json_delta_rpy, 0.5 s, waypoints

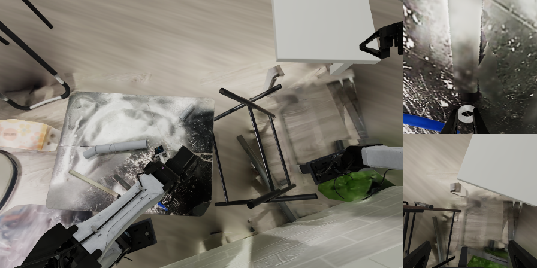R 280 -442 320, 48 1 -88, 0 -100 -1, 95. L 138 179 13, 0 1 -100, 9 -100 -1, 19. Camera 101 90 749, 22 -7 -97, -32 -95 0

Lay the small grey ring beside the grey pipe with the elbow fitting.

{"right": {"position": {"x": -0.1, "y": 0.1, "z": 0.1}}, "left": {"position": {"x": 0.2, "y": -0.3, "z": 29.6}, "rotation": {"roll": -0.3, "pitch": -0.2, "yaw": 0.0}, "grip": 0.13}}
